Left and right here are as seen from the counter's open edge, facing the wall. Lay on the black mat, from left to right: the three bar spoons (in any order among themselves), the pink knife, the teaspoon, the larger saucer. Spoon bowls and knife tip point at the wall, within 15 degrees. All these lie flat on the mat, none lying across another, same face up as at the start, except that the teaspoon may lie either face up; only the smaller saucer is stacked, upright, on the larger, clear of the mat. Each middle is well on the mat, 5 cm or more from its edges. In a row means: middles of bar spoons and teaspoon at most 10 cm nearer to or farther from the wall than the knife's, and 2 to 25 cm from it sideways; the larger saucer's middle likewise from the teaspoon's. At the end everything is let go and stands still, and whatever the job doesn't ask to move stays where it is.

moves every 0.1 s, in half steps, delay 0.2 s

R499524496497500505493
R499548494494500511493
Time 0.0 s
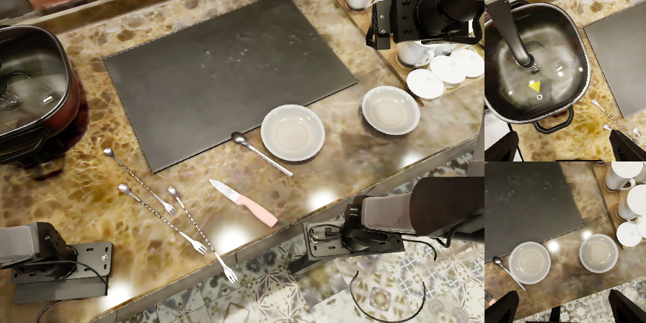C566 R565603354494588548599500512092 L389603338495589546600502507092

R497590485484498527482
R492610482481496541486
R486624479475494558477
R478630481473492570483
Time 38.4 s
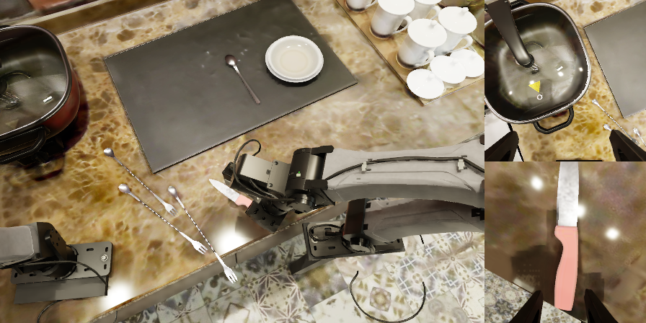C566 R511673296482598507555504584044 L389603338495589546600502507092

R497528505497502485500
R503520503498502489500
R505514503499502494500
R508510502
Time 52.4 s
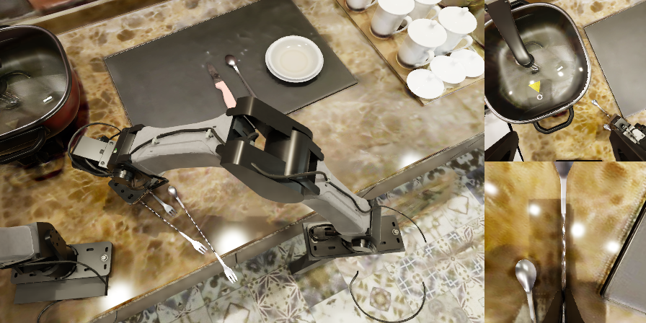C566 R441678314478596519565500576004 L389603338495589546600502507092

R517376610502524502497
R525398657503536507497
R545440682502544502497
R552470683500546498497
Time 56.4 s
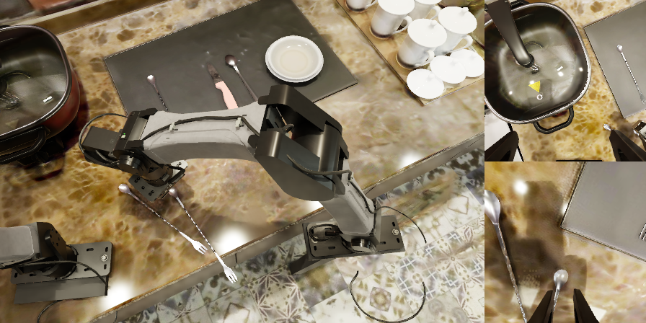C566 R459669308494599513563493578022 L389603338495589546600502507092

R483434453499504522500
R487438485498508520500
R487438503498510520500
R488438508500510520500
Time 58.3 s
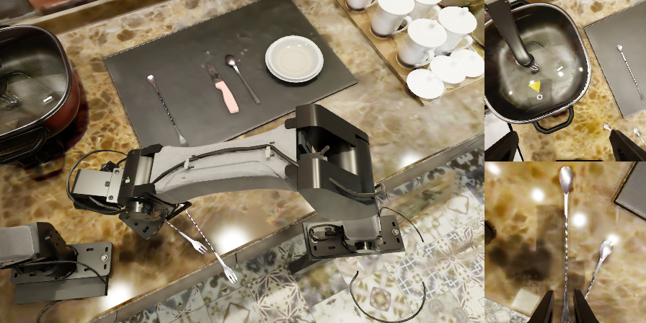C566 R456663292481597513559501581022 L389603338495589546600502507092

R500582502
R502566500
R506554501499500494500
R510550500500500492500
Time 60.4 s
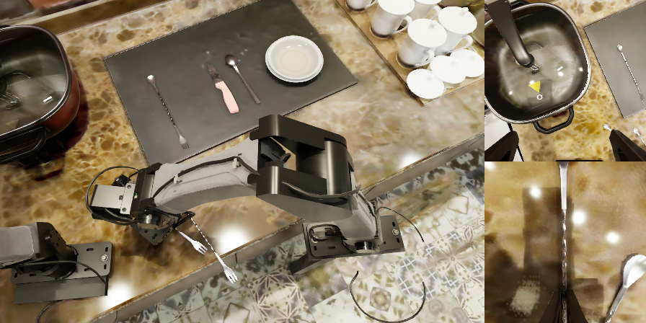C566 R456678293484598512559500581008 L389603338495589546600502507092

R502494500
R500494500
R500468500
R500444502
R502404527500504500497
R501366553500508502497
R500374604501514506497
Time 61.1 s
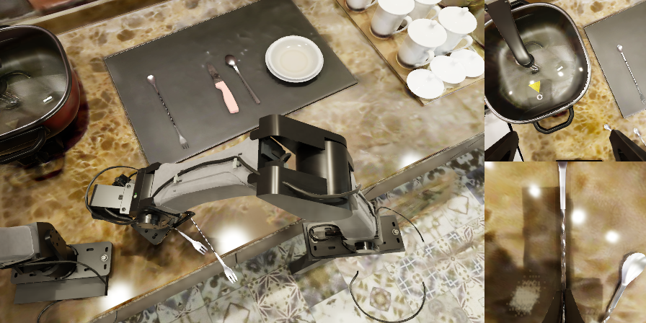C566 R457677293485598512559499581004 L389603338495589546600502507092

R511402639503520507497
R525446657502522500497
R527474659501522496497
R516482655500522498497
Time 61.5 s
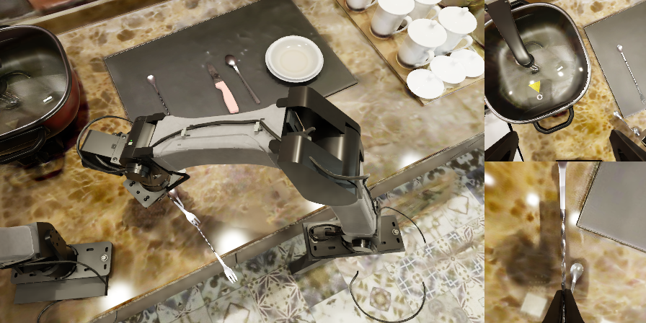C566 R456664307484598514568501574004 L389603338495589546600502507092

R508496653498522498497
R510508652497522495497
R514508652497520495497
R514514642497516495497
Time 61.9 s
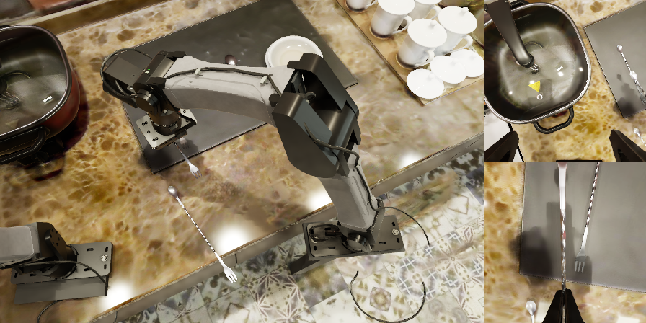C566 R460661339486597518582501557004 L389603338495589546600502507092

R513522630497512495497
R510550588497504495497
R505572550495498495497
R503574515495492495497
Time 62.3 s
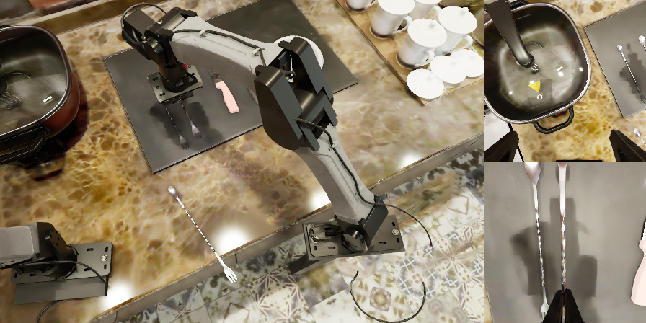C566 R462663366489597521590501544004 L389603338495589546600502507092

R489568502498490498497
R486552499500490500497
R484542501502492502497
R484528501502492502497
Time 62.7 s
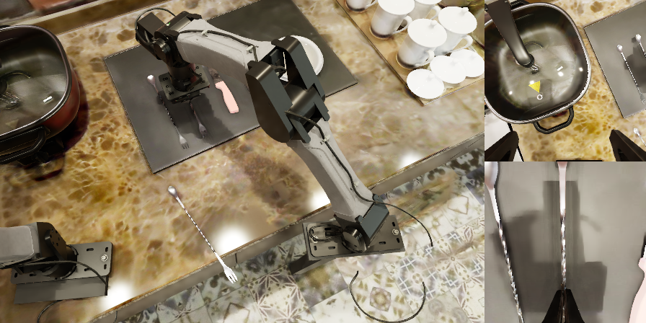C566 R465673370493598518591499542004 L389603338495589546600502507092

R486522499502492502497
R486516499502492500497
R488516497500492500497
R490516498500492500497
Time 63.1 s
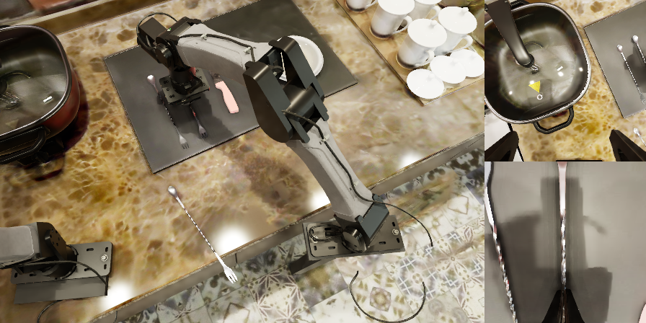C566 R465675370492598518591500542004 L389603338495589546600502507092

R488516497500492500497
R490514498500494500497
R493510496
R493504496
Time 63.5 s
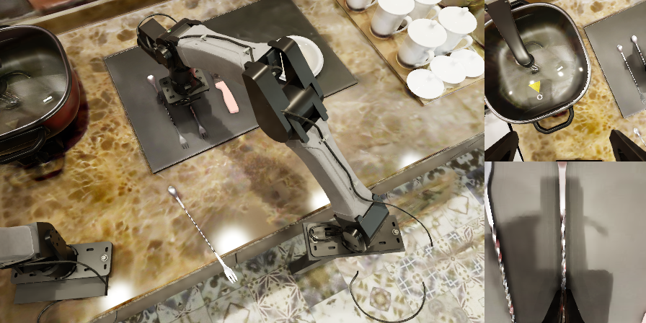C566 R464676370492598518590499544004 L389603338495589546600502507092

R495500497
R495500495
hold
hold
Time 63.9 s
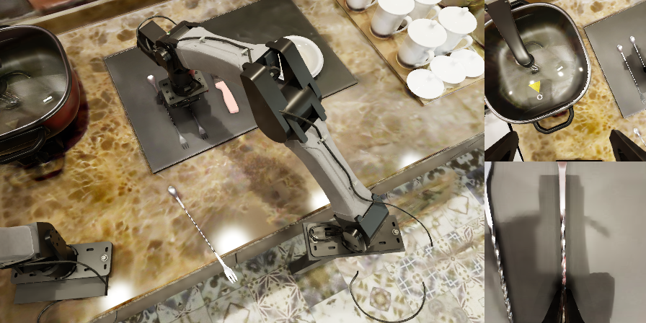C566 R464677370492598518589499545004 L389603338495589546600502507092

hold
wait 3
R502500502500500500519
R502500500500500500519
R502500500500500500515
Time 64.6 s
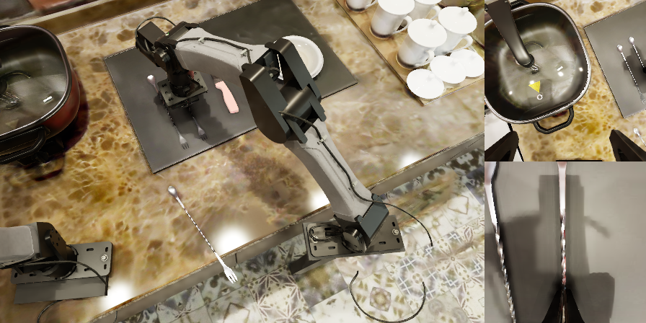C566 R463677370491598518589499545006 L389603338495589546600502507092

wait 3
R502478500
R502454500
R507416479
R509382457500498500500
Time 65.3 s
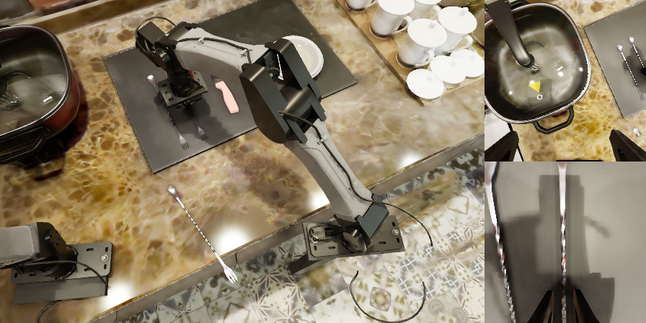C566 R463677370491598518589499545022 L389603338495589546600502507092

R520386408498496500500
R522382370502494502500
R530402341501494504500
R528428340501494504500
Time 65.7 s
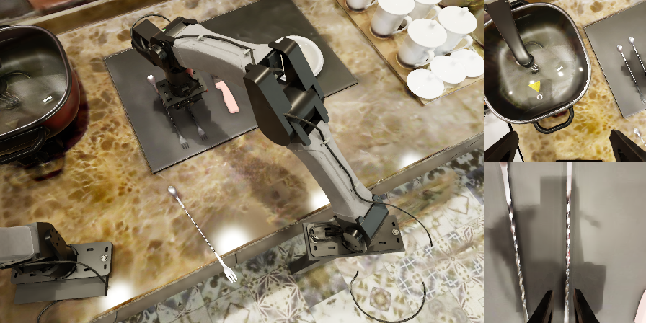C566 R464672366494598516588498547022 L389603338495589546600502507092

R526452352503496507500
R522464360503500507500
R522466361504500509500
R520460361506502511500
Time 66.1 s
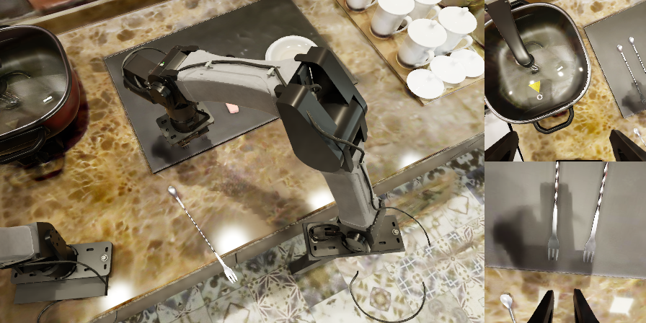C566 R471664334496599511583497556022 L389603338495589546600502507092

R520460361506502511500
R521460363504504509500
R524466372504506509500
R526470381505508507500
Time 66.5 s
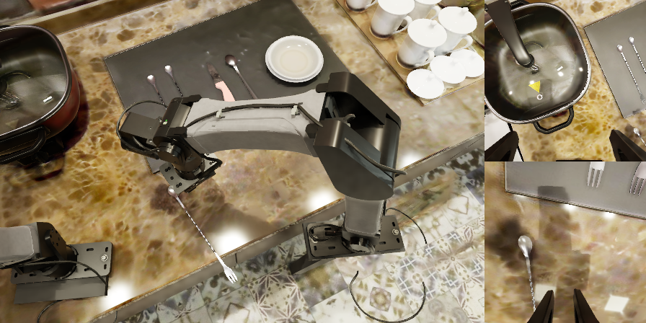C566 R475663308495599510579498561022 L389603338495589546600502507092

R527472405505510507500
R520470429507512508500
R517470467507514508500
R511470494507514506500
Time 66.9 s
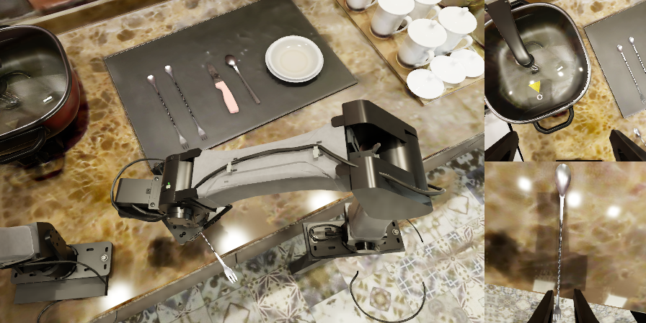C566 R478663287495600508576499565022 L389603338495589546600502507092

R510472510507512506500
R509472514507510506500
R509472514507508506500
R509472514507508506500
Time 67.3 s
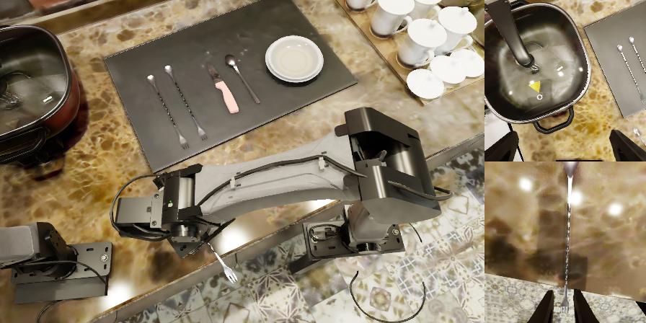C566 R478663283494599508578499563022 L389603338495589546600502507092

R510476512507506504500
R510486508504504499500
R511498506
R508502502
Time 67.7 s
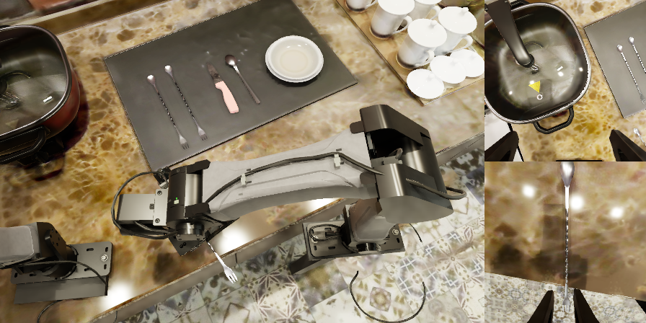C566 R478659284490599511580501560022 L389603338495589546600502507092

hold
hold
hold
hold
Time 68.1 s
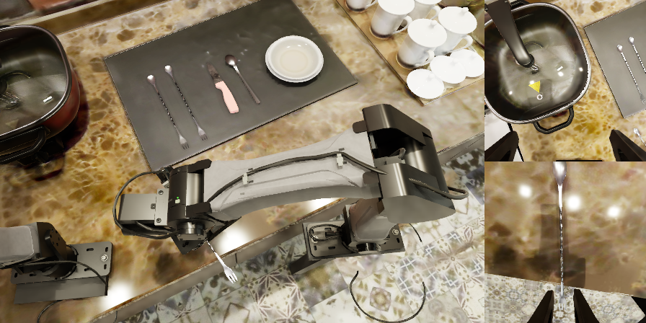C566 R480659284493599512580499560022 L389603338495589546600502507092

R496500499
R496500499
R496500499
R496500499
R496500499
R496500499
R496500499
R496500499
R497500497
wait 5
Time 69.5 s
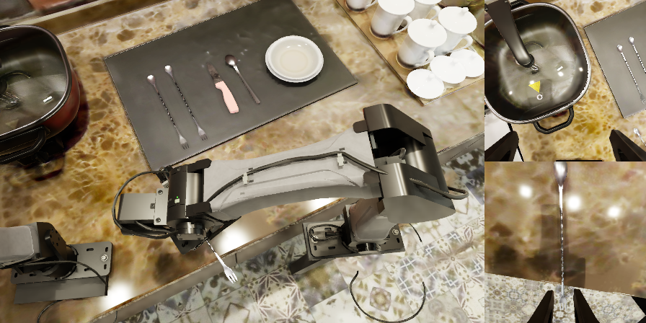C566 R480659284492599512580499560022 L389603338495589546600502507092

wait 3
R499514494
R500528490
R501540488
R501550486
R503570488
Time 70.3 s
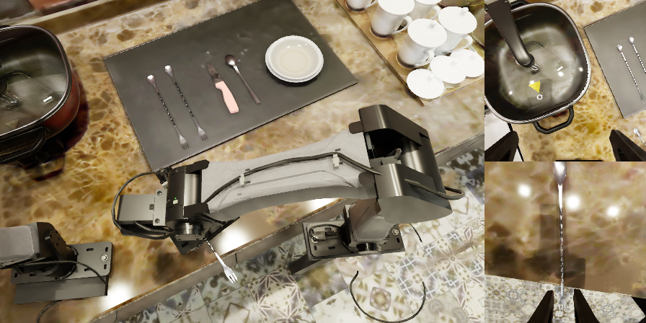C566 R479660284493599512580499560022 L389603338495589546600502507092

R500584492
R497582493
R495570493501502506500
R491548494500502510500
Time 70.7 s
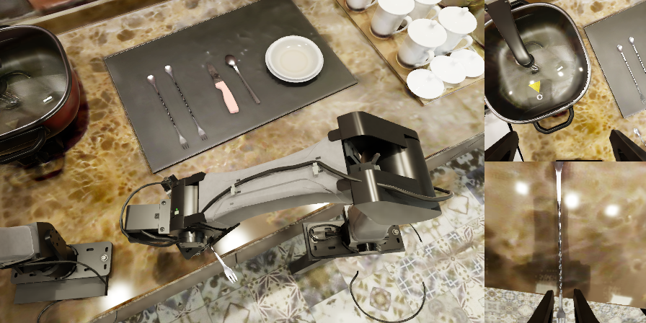C566 R481669284496599512580496560022 L389603338495589546600502507092

R491536494500502510500
R493532494500502508500
R497532495
R503526497
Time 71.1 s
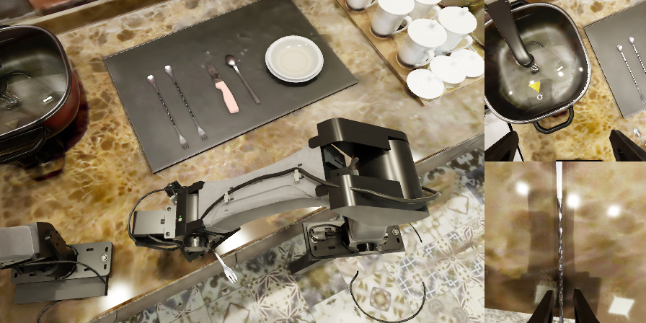C566 R480675283494599512580498560022 L389603338495589546600502507092

R505520495
R505516495
R507514495
R507514495
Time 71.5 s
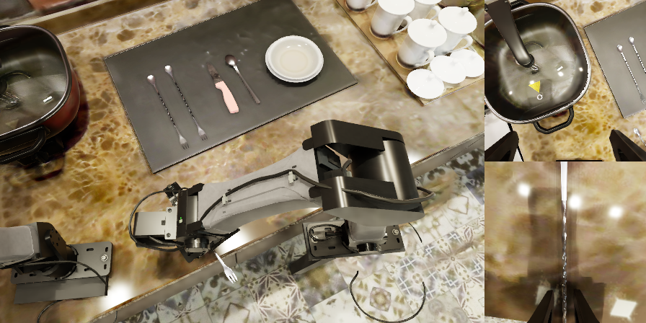C566 R479677283492599512580499560022 L389603338495589546600502507092

R509516496
R507512497
R502506498
R504506499
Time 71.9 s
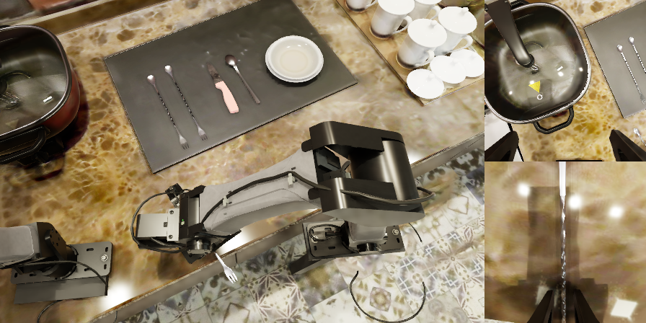C566 R480678283492599512580499560022 L389603338495589546600502507092

R504506499
R504506501500500498479
R504506499500500498479
R504506499500500500492
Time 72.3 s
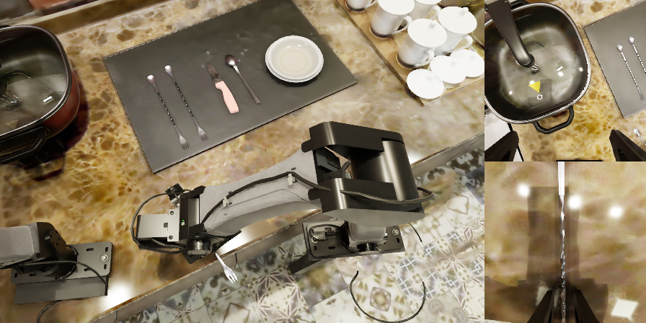C566 R480678283492599512580499560022 L389603338495589546600502507092

R502506498
R502506498
R504506499
R504478499
R504452499
R498410526
R497370553
R488374604499504504497
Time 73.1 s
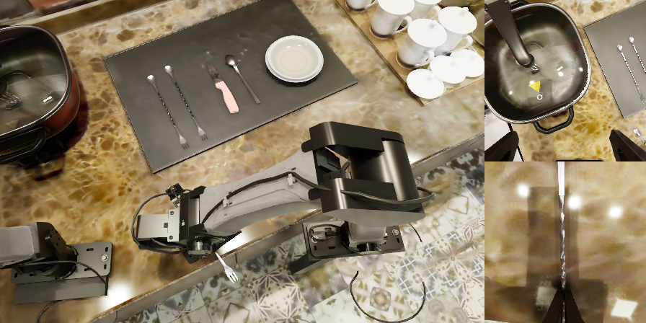C566 R480678283493599512580498560004 L389603338495589546600502507092

R493402648
R507446667498502498497
R509472666497498493497
R496480661497494495497
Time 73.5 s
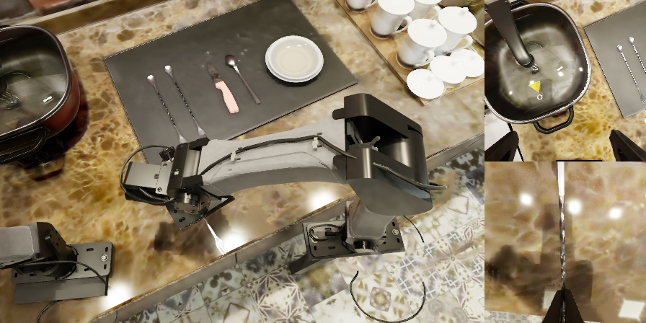C566 R476665296490599513584501554004 L389603338495589546600502507092

R488488661497492497497
R487488663496494499497
R489484663496494499497
R489482663496494501497
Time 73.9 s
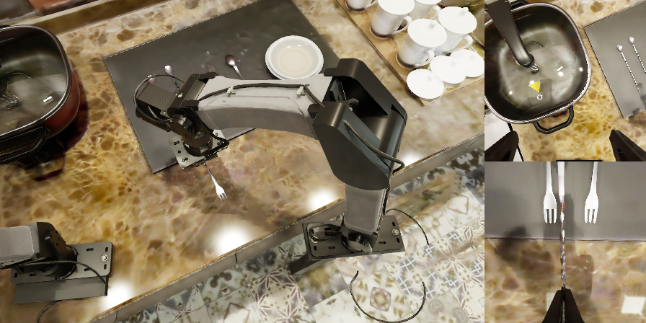C566 R477664329494599514588499547004 L389603338495589546600502507092

R490484661496494501497
R494496652496494499497
R498506641494494499497
R504532597493492496497
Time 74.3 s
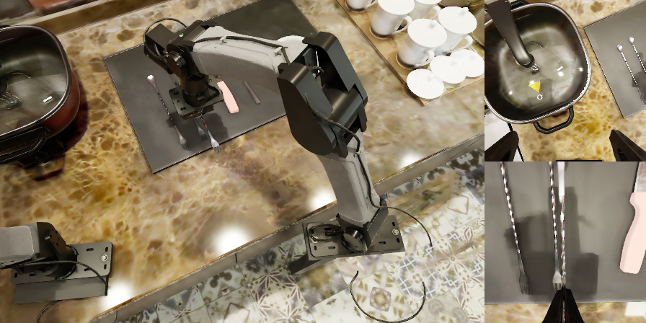C566 R474665358493599515590499543004 L389603338495589546600502507092

R508554559493490496497
R512556521493490496497
R502546509494490501497
R497528505497492503497
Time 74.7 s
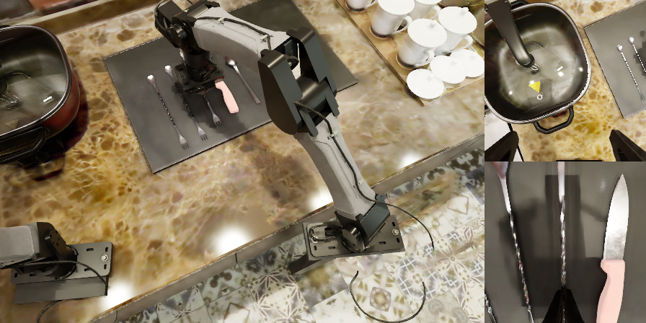C566 R475672375496599514591498542004 L389603338495589546600502507092

R494522507499494506497
R494514507499494504497
R496508507499494504497
R499506504497494503497
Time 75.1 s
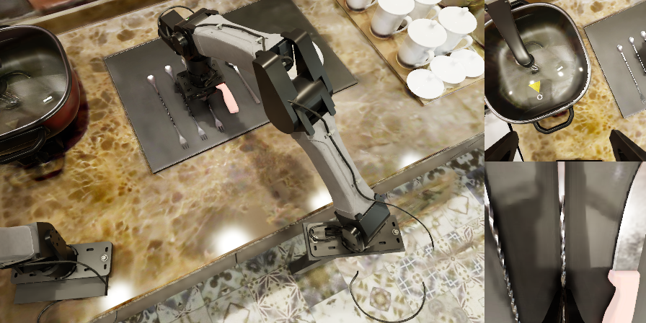C566 R475677375496599513590498544004 L389603338495589546600502507092

R501506504497494503497
R501506504497496503497
R500506502497494503497
R498506502497496503497
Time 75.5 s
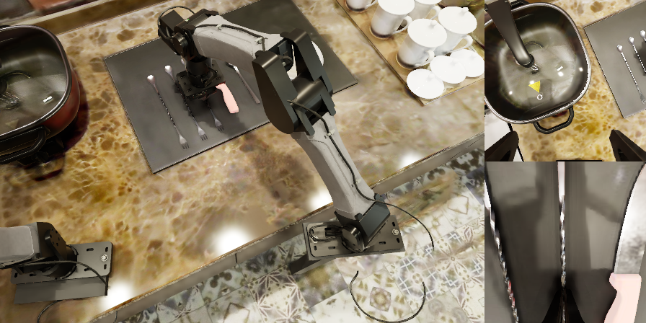C566 R475677375496599513590498544004 L389603338495589546600502507092

R498506502
R500506500
R500506502
R498506500498498502519
